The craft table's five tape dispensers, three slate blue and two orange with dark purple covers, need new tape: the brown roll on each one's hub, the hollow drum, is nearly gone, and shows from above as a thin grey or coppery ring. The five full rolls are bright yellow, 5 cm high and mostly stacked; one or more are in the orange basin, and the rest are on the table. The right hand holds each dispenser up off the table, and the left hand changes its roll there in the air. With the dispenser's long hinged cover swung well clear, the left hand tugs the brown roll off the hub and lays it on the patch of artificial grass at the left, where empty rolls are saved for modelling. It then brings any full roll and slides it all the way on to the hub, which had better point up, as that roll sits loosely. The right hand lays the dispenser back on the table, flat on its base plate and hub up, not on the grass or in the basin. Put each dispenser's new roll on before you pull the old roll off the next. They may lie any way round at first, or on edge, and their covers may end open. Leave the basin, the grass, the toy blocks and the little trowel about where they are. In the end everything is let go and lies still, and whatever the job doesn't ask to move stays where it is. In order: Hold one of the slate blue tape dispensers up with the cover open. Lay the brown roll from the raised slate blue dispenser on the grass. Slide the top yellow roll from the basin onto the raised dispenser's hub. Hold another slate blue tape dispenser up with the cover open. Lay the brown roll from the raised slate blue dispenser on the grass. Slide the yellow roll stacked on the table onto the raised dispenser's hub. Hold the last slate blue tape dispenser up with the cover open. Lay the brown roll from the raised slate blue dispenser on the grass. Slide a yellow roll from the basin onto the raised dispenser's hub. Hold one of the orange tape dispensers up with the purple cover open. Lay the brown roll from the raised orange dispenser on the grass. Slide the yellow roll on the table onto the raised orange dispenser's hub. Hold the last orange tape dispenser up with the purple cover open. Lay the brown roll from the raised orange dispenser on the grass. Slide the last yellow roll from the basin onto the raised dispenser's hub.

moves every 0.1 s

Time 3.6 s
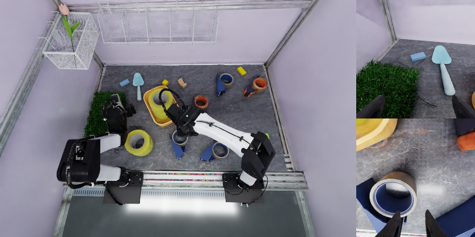C568 R504694308497600508599502513032 L416689355477530593597503523092

R501499494498500498500
R501499495
R501499496
R500499497
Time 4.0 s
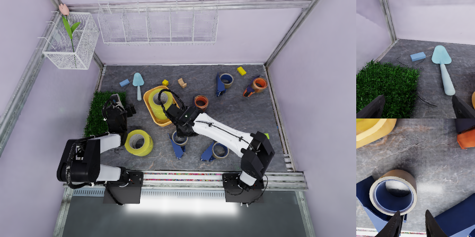C568 R504693307498600507599501513032 L416689355477530593597503523092

R501500498
hold
hold
hold
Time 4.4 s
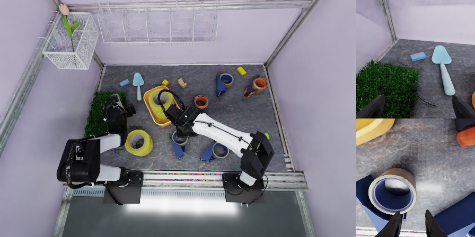C568 R504693307499600507599500513032 L416689355477530593597503523092

hold
R499510500
R499519500
R500519499
R500523499
R498522500
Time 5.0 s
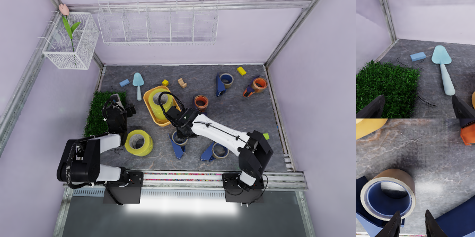C568 R505698306500600506599499513032 L416689355477530593597503523092

R498522500
R499517499
R498514500
R498513500
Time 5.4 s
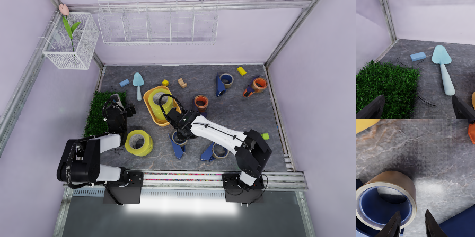C568 R505702306500600506599499513032 L416689355477530593597503523092

R499514500
R500516499
R500515499
R500515499
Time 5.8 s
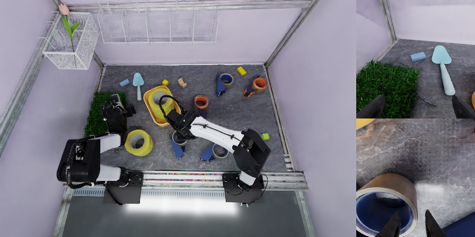C568 R504705306500600506599500513032 L416689355477530593597503523092

R500512498
R500509498
R500507499
R501506499
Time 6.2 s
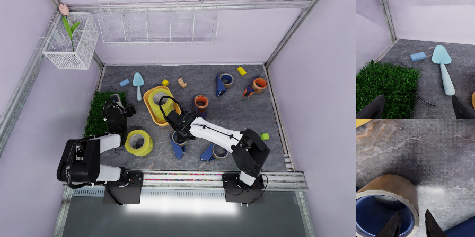C568 R504706306499600507599500513032 L416689355477530593597503523092

R502506499
R502506498
R502505499
R501502499
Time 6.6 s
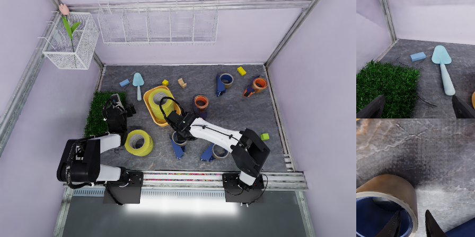C568 R504707306500600506599500513032 L416689355477530593597503523092

R500501500
hold
hold
hold
hold
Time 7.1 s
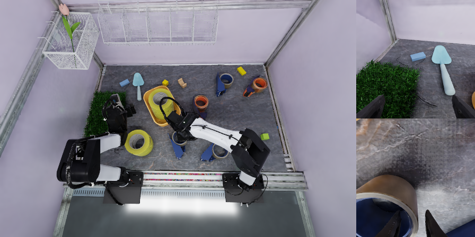C568 R504708306499600506599500513032 L416689355477530593597503523092

R500499500499499500467
R500499500499499500467
R500499500499499500486
R500500500500499500488
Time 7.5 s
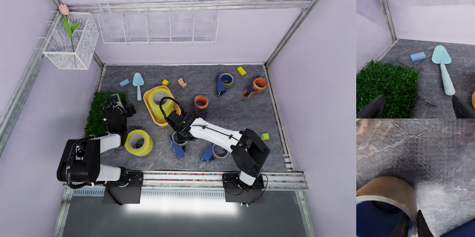C568 R505708306500600507599500513012 L416689355477530593597503523092

R500500500500499500488
R500500500500499500488
R500476500
R500452500499500500490
R507445499501508499490
